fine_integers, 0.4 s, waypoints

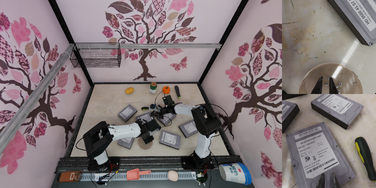R 339 -29 57, 7 78 -63, 100 -7 2, 12. L 161 9 39, 13 -23 -96, -89 -46 -1, 13. Camera -128 65 880, 64 -1 -77, -1 -100 0
33881,-2866,5724,-17559,-16522,-8637,1223,16070,936,3906,25584,-15547,3539,1260

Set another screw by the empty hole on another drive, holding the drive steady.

34045,-2855,6473,-17503,-16569,-8799,1227,15561,984,4414,25323,-15783,3289,1163
